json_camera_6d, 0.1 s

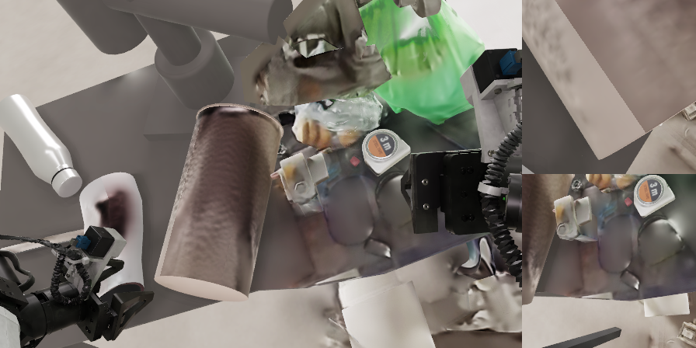R 188 7 546, -16 -7 98, 99 -8 15, 94. L -188 155 822, 67 -16 73, 68 51 -52, 71. Camera 846, -30 -45 -84
{"right": {"position": [0.188, 0.007, 0.546], "rotation": [-0.064, -0.995, -0.080, 0.985, -0.076, 0.154], "gripper": 0.094}, "left": {"position": [-0.188, 0.155, 0.822], "rotation": [0.292, -0.844, -0.450, 0.683, 0.513, -0.519], "gripper": 0.071}}

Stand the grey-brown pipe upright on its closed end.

{"right": {"position": [0.188, 0.007, 0.546], "rotation": [-0.064, -0.995, -0.080, 0.985, -0.075, 0.155], "gripper": 0.094}, "left": {"position": [-0.168, 0.157, 0.847], "rotation": [0.294, -0.847, -0.443, 0.680, 0.511, -0.525], "gripper": 0.072}}
